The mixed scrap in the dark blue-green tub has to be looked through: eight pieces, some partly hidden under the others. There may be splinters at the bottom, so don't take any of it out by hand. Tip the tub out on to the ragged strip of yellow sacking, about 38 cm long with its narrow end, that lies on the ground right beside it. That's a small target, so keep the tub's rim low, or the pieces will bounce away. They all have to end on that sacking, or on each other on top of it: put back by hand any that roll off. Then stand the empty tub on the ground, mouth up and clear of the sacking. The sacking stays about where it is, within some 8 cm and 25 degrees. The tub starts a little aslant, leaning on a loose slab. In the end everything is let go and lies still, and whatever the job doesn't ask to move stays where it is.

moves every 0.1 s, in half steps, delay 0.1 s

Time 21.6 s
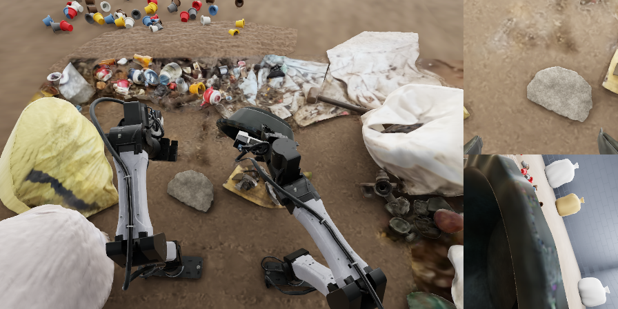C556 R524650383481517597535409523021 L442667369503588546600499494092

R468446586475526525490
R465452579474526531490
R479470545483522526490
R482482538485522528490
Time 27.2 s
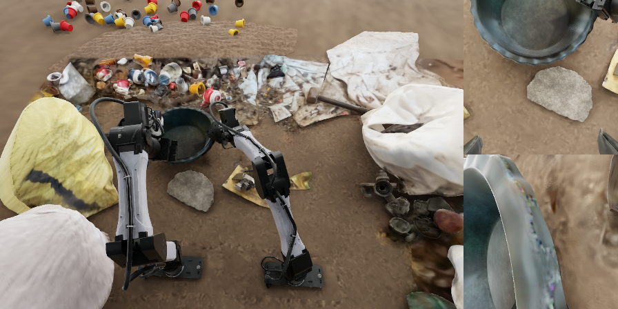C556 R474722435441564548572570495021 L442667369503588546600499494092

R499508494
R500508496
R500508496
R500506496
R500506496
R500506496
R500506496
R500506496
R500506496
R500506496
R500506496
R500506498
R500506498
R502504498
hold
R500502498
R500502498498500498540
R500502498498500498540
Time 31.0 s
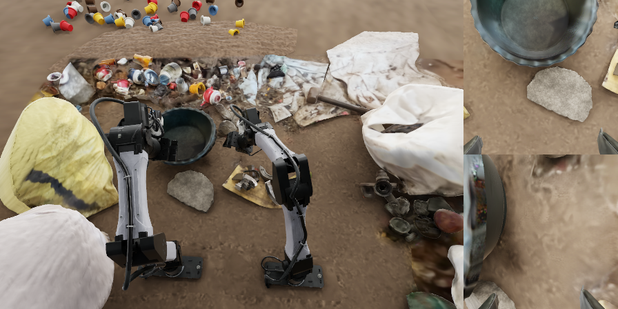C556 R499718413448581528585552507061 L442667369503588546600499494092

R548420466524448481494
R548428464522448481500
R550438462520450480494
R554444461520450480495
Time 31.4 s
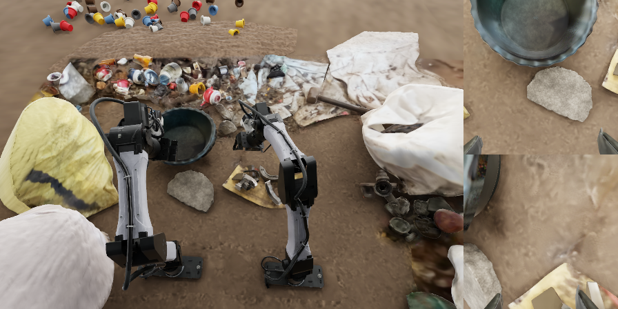C556 R509712407453587517587542527054 L442667369503589546600499494092

R558452461521452477495
R560454461521452475500
R562460458519452474500
R561466454517452474500
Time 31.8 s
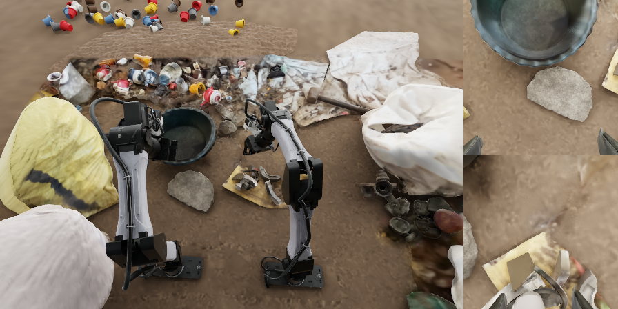C556 R519709400461592510583530548049 L442667369503589546600499494092

R563474454515452474500
R565482450513454472500
R545488458508466481500
R540500461506468481500
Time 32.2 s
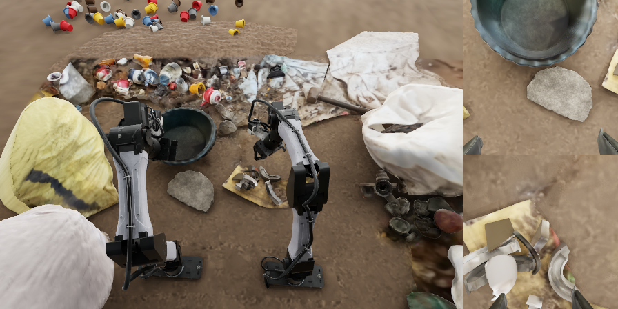C556 R529708394472596508573516566049 L442667369503589546600499494092

R535506460504470483500
R535508458502472484500
R525498471505480489500
R518498478505482491500
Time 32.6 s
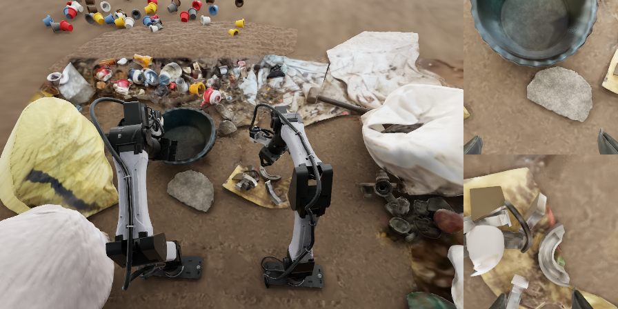C556 R535711390480598504565510576049 L442667369503589546600499494092

R514502478503484492500
R513504476503486492500
R514502478503488494500
R512500478503490494500
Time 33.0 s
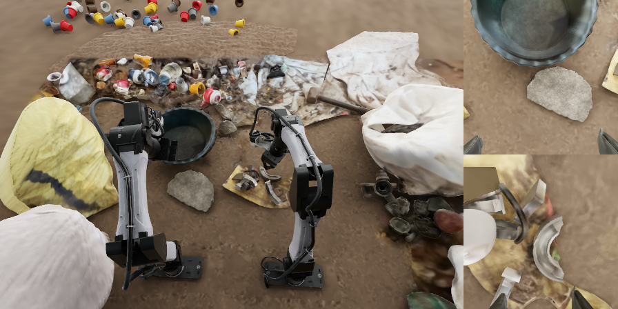C556 R537713388485599504559506581049 L442667369503589546600499494092

R510498479503490494500
R510498479503490494500
R508496481502490496500
R504492483502494500500
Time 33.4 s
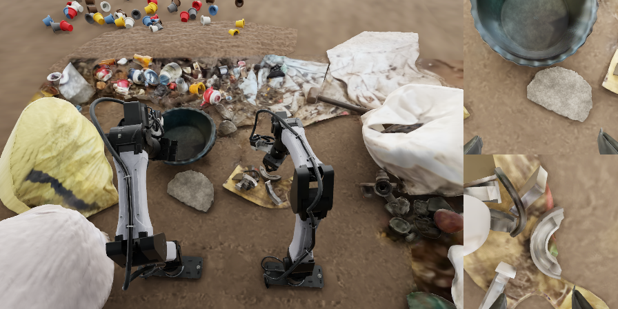C556 R539715387489599504555503583049 L442667369503589546600499494092

R500490484
R500490484
R498488486
R498488486
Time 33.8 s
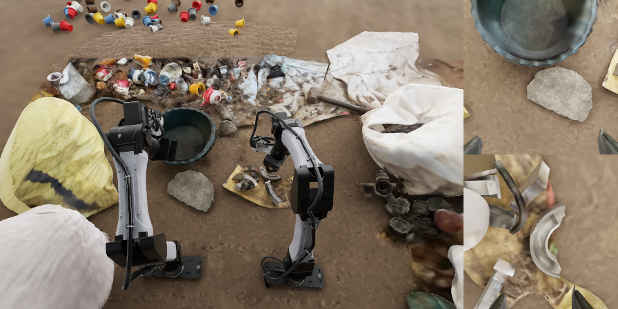C556 R540716386489599503554503584049 L442667369503589546600499494092

R496488486
R497488490
R497494494
R498500496
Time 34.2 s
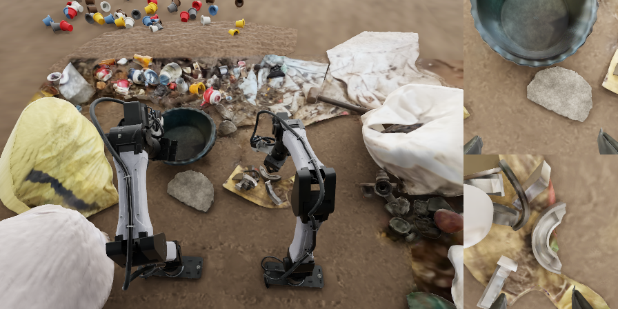C556 R540714385489599505553502585049 L442667369503589546600499494092

R496502496
R496502498
R496502498
hold
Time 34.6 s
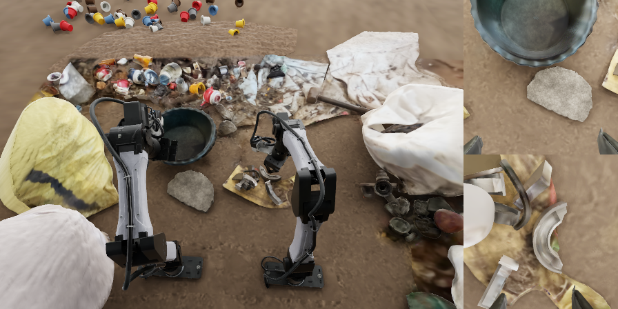C556 R540714385489599505553502584049 L442667369503589546600499494092

hold
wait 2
R495512505497502494500
R489526511495502491500
R484552518490506483500
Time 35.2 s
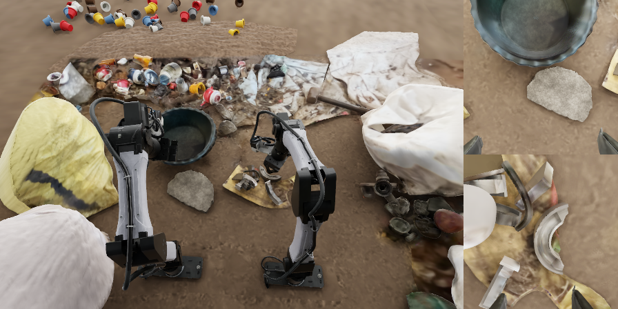C556 R540714385488599505554503584049 L442667369503589546600499494092

R481572522485508478500
R485564524487508479500
R494554521494508483500
R501542522503506488500
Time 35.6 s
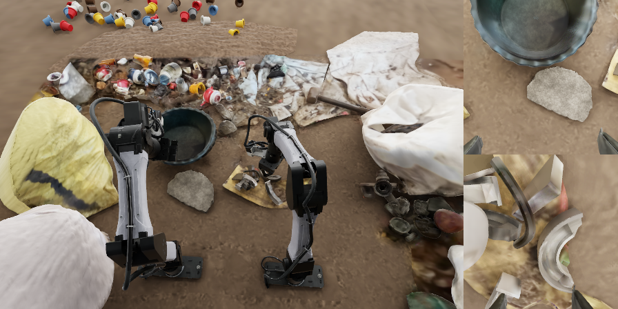C556 R537723385495600497556506583049 L442667369503589546600499494092

R500544516501504490500
R500550502495502491500
R500552496493502491500
R500548496493500491500
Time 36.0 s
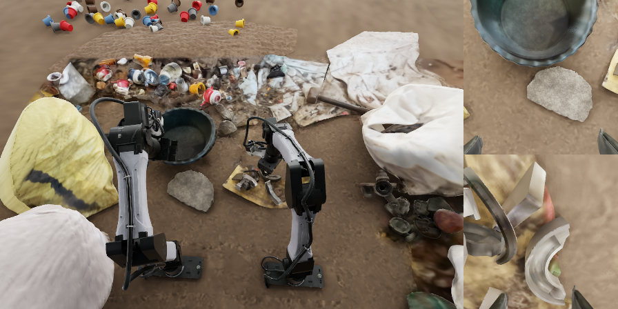C556 R537727388496600500558502582049 L442667369503589546600499494092

R500544496493500493500
R500544496493500493500
R500544496493500493500
R500544496493500493500
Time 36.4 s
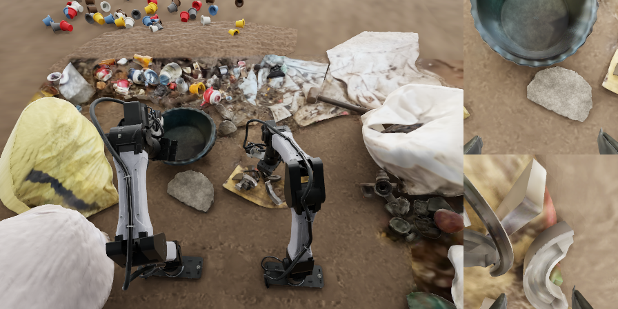C556 R537730388497600500558502582049 L442667369503589546600499494092

R500538496493500493500
R499532494493500493500
R500526496495500493500
R500526496495500493500
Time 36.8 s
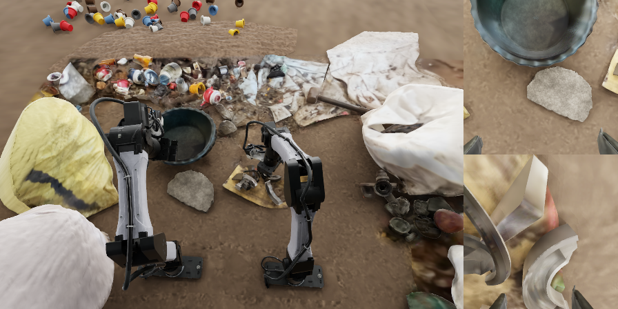C556 R537732388497600499558502582049 L442667369503589546600499494092

R500524496495500493500
R500524496495500493500
R500520498495500495494
R500514498496500496494
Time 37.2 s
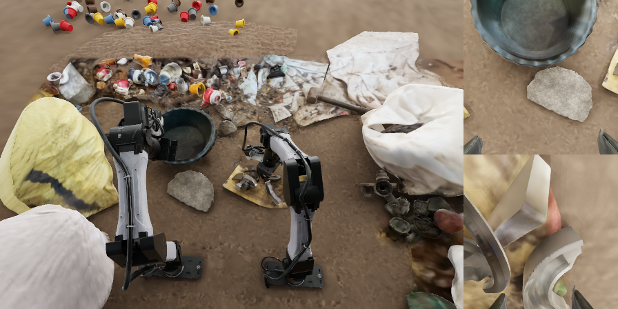C556 R537734388499600498558502582047 L442667369503589546600499494092

R500504500498500498488
R500498502500500500488
R498496502502500500488
R498496502502500500488
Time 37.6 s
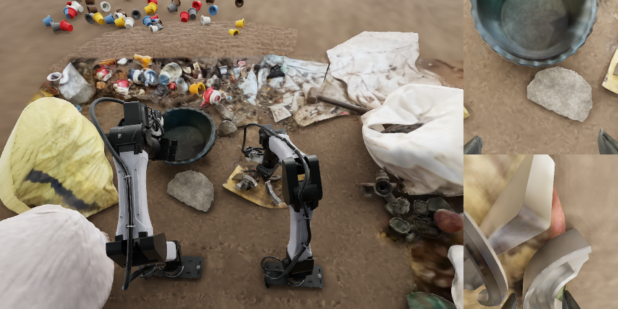C556 R537735388500600497558503582032 L442667369503589546600499494092

R498496502500500500488
R498496502500500502488
R498496502500498502488
R496496504502498502494
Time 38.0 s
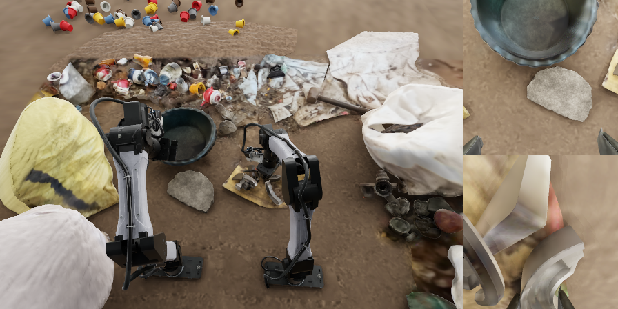C556 R538735388501600497558502581027 L442667369503589546600499494092

R496496502502498502494
R496496502500500502494
R498496502500500502504
R496496502
R496496504
R498496504
R498498502
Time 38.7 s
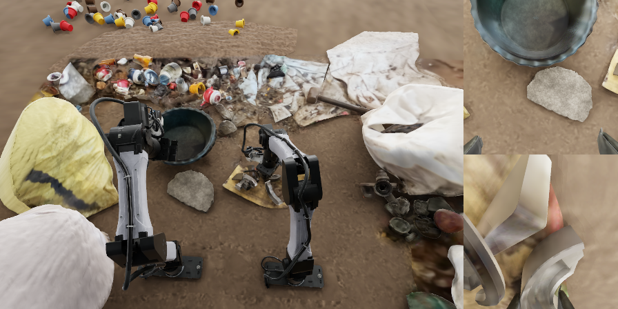C556 R537735388501600497558502581027 L442667369503589546600499494092

hold
hold
R506486499
R510472499
R524466495502486500500
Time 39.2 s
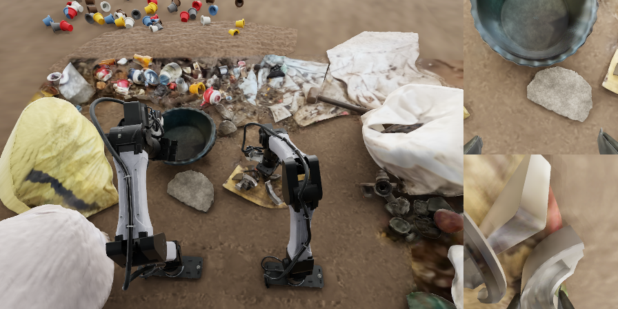C556 R537734388500600497558503581027 L442667369503589546600499494092

R539466487504474500500
R550470478504462502500
R559474469504458502500
R545482472504466500500
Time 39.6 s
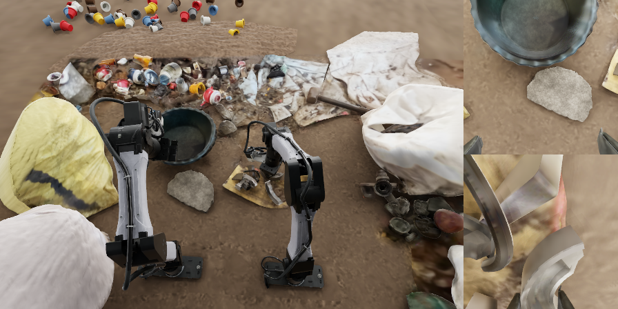C556 R541732386500600496547503588027 L442667369503589546600499494092

R533494470502468500500
R527502471502472500500
R528502468502476500500
R527498473504480500500
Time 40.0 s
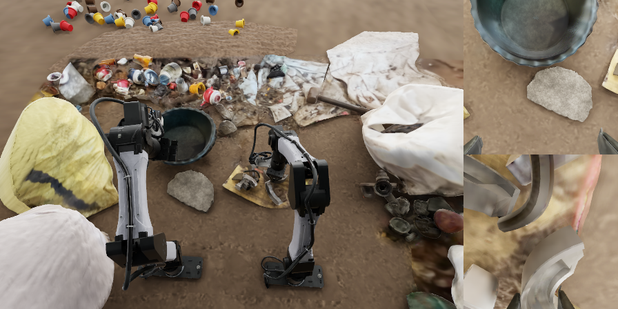C556 R545732382500600495533504594027 L442667369503589546600499494092

R521498477504486500500
R516500480504492500500
R514502480
R514502478
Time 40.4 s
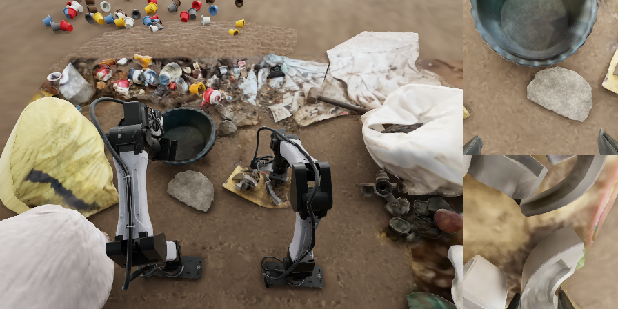C556 R546734379500600496525504597027 L442667369503589546600499494092

R514502478
R514498482
R512496484
R512496486
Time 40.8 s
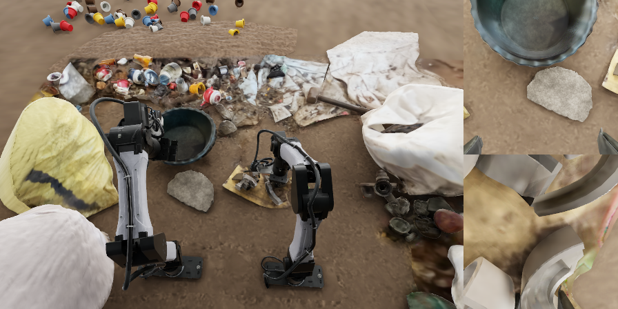C556 R546735378500600497524503597027 L442667369503589546600499494092

R512496486
R512496486
R512496486
R513496488
R509498493
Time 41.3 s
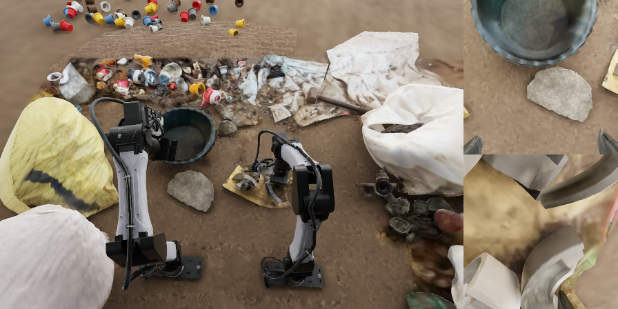C556 R547735377500600497525503597027 L442667369503589546600499494092

R504498498
hold
hold
hold
R500498500500500500518
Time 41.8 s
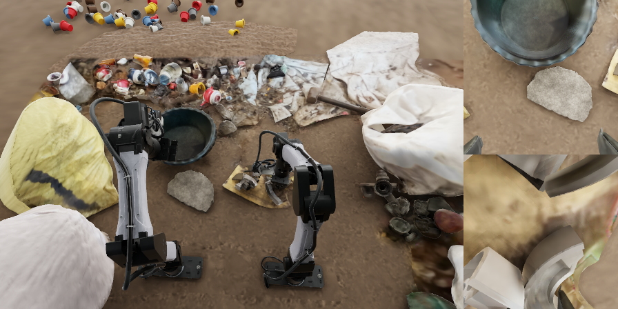C556 R548735376500600497526503597027 L442667369503589546600499494092

R500500500500500500518
R500500500500500500512
hold
hold
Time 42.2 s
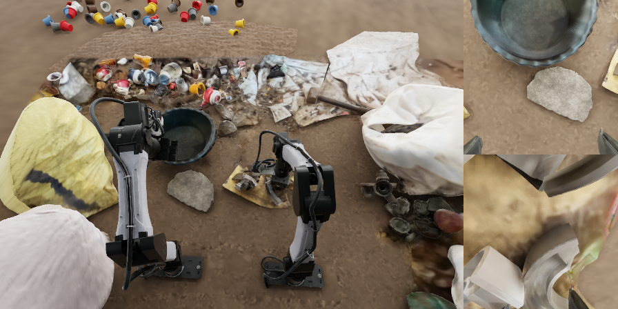C556 R548734377500600498526502597044 L442667369503589546600499494092

hold
R500484500
R500468500
R501434506
R498404520508500499500
R499388526512500501500
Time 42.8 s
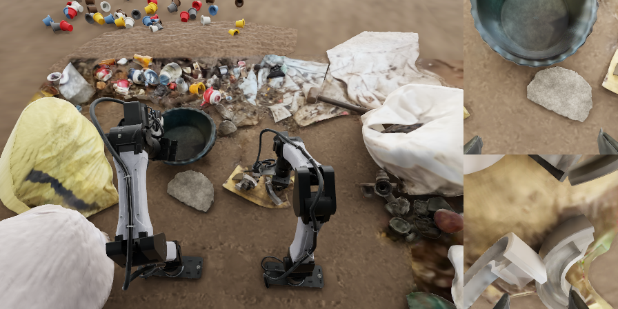C556 R548729374501600493526507596044 L442667369503589546600499494092

R499386526512500501500
R499426522510500501500
R499462522510500501500
R500486514
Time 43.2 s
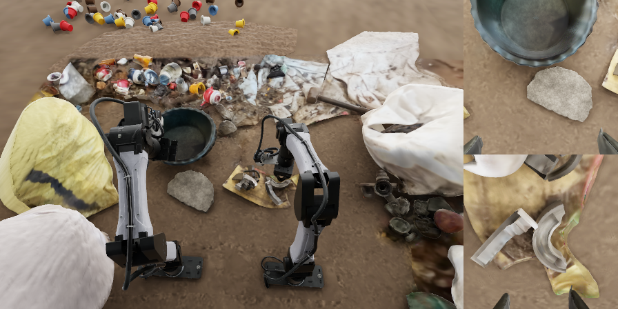C556 R548715376500600496525503597044 L442667369503589546600499494092

R499492510
R499492510
R499492510
R499492510
R499496506
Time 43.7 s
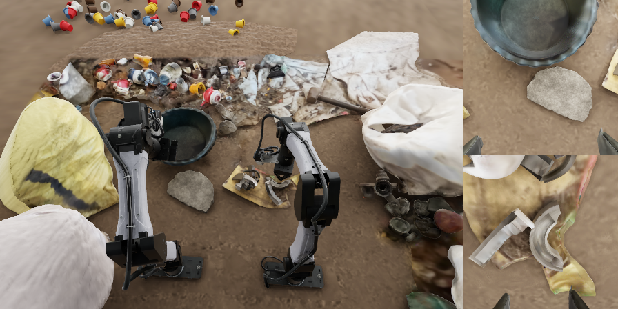C556 R548713377500600498525502597044 L442667369503589546600499494092

hold
hold
hold
hold
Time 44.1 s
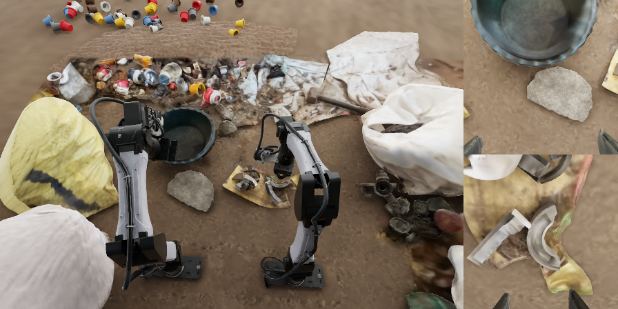C556 R548713377500600499525501597044 L442667369503589546600499494092

hold
hold
hold
hold
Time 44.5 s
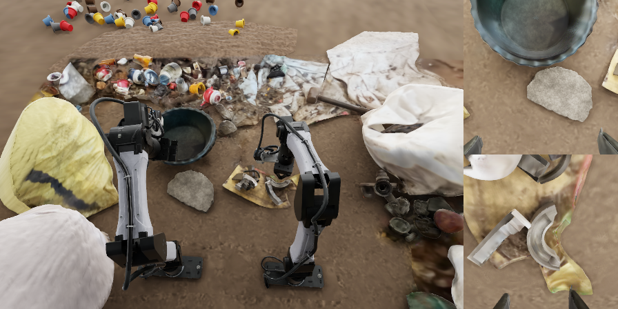C556 R548713377500600499525501597044 L442667369503589546600499494092

hold
hold
hold
hold
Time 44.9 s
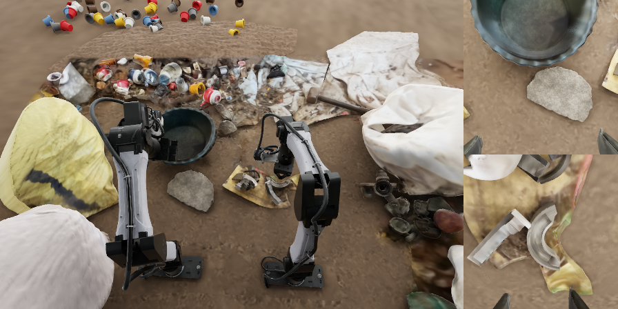C556 R548713377500600499525501597044 L442667369503589546600499494092

hold
hold
hold
hold
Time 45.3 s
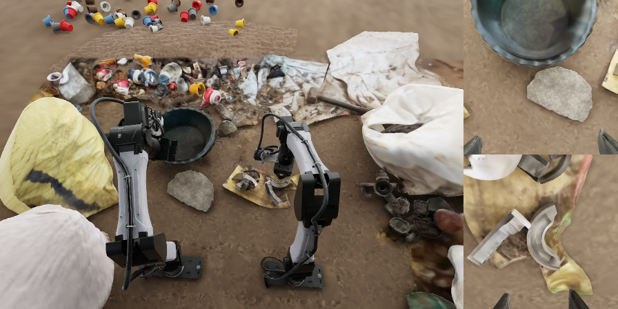C556 R548713377500600499525501597044 L442667369503589546600499494092

done
